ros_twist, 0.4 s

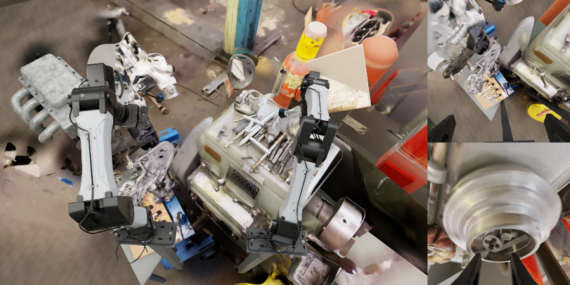R 473 -383 87, 5 -32 -95, 99 -13 9, 33. L 277 273 313, 44 -2 -90, -2 -100 1, 95. Camera -177 -7 952, 52 2 -85, 6 -100 1

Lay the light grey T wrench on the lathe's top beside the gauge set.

right_twist: {linear: {x: 0.002, y: -0.001, z: 0.060}, angular: {x: 0.00, y: 0.01, z: 0.00}}
right_gripper: {position: 0.039}
left_twist: {linear: {x: 0.000, y: 0.000, z: 0.000}, angular: {x: 0.00, y: 0.00, z: 0.00}}
left_gripper: {position: 0.095}
